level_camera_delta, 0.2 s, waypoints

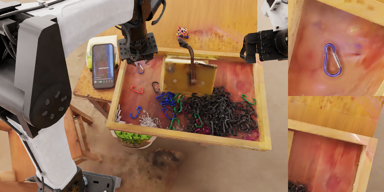R 272 419 296, -4 91 41, 100 1 7, 91. L -52 493 334, -2 100 7, 98 0 19, 31. Camera 558, -7 91 40, 100 8 0

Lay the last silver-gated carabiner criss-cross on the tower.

R500500500500500500501 L495498498500498500497
